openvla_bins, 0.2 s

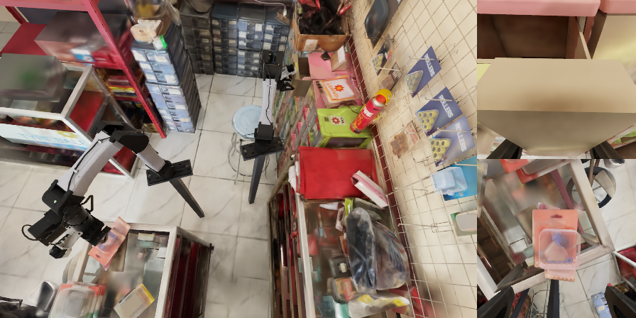R -511 262 821, -13 61 78, -89 -43 19, 92. L 315 -443 1372, 92 19 35, -3 91 -42, 63. Camera 1313, 0 -41 -91

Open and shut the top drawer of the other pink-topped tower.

128 128 128 128 128 128 255 106 128 128 128 111 136 147
